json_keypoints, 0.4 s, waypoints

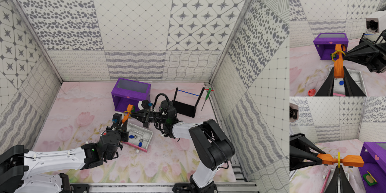R 315 -3 199, 17 98 -9, 98 -17 -4, 4. L 269 40 210, 93 -26 -24, -27 -96 0, 21. Camera -117 -56 884, 63 -1 -78, -1 -100 1
{"right": {"points": [294.7, -121.3, 209.8, 303.0, -1.4, 199.9, 326.7, -5.5, 199.0]}, "left": {"points": [157.3, 71.2, 238.8, 263.8, 20.0, 209.8, 274.9, 59.2, 209.7]}}

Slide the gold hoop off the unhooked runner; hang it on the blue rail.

{"right": {"points": [301.4, -123.6, 208.2, 330.6, -7.4, 195.9, 349.5, -13.9, 195.5]}, "left": {"points": [157.3, 71.2, 238.8, 266.6, 30.0, 209.8, 272.0, 49.2, 209.8]}}
